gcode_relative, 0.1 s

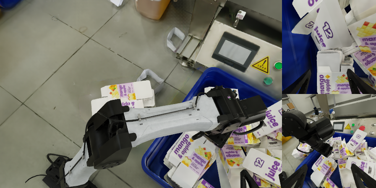R 271 -169 293, 71 64 -30, 58 -77 -27, 95. L 364 -13 128, 23 10 -97, -1 -99 -11, 78. Camera 59 -5 802, 37 28 -89, 61 -79 0

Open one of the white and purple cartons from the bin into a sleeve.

T1 G91 G1 X-0.4 Y-0.1 Z-0.2 A-0.1 B0.2 C-0.1 S94.6
T2 G91 G1 X0.0 Y0.0 Z0.0 A-0.1 B0.0 C0.0 S77.4
